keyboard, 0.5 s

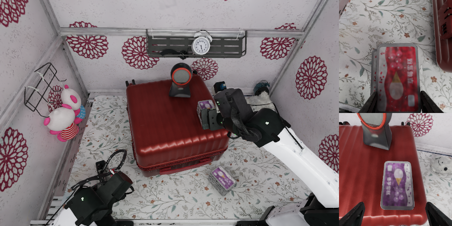R 165 534 441, -17 64 75, 97 -1 23, 87. L -211 758 255, -14 81 57, 95 -6 31, 59. Camera 879, 1 77 64, 100 -1 0

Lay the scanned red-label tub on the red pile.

L> d1 x11
